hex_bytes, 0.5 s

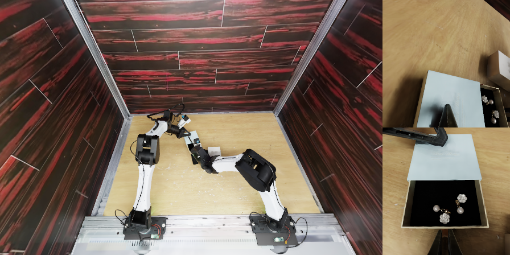R 13 873 503, -24 63 74, 95 1 30, 10. L -35 843 627, 83 55 7, 34 -40 -85, 0. Camera 892, -2 78 63, 100 3 0

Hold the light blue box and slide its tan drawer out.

8057F67FF800800800EAB800800800800800800FFF
